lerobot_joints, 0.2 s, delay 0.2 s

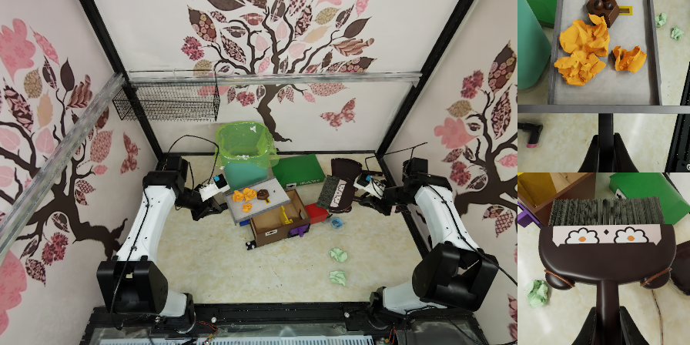R joints -17 85 75 -63 -34 -76, 323 -305 196, 39 47 -79, 87 -47 15, 22. L joints 0 84 80 -74 37 61, 284 200 224, 17 -59 -79, -92 -37 9, 12. Camera -124 62 889, 64 0 -76, -2 -100 -1
{"right_j1.pos": -16.9, "right_j2.pos": 84.7, "right_j3.pos": 74.7, "right_j4.pos": -63.0, "right_j5.pos": -34.4, "right_j6.pos": -75.9, "right_grip.pos": 24, "left_j1.pos": -0.3, "left_j2.pos": 83.9, "left_j3.pos": 80.4, "left_j4.pos": -73.5, "left_j5.pos": 36.8, "left_j6.pos": 61.1, "left_grip.pos": 13}

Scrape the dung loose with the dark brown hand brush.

{"right_j1.pos": -26.5, "right_j2.pos": 81.6, "right_j3.pos": 64.3, "right_j4.pos": -54.1, "right_j5.pos": -38.5, "right_j6.pos": -73.0, "right_grip.pos": 0, "left_j1.pos": -8.1, "left_j2.pos": 83.2, "left_j3.pos": 91.1, "left_j4.pos": -69.6, "left_j5.pos": 35.3, "left_j6.pos": 41.8, "left_grip.pos": 0}
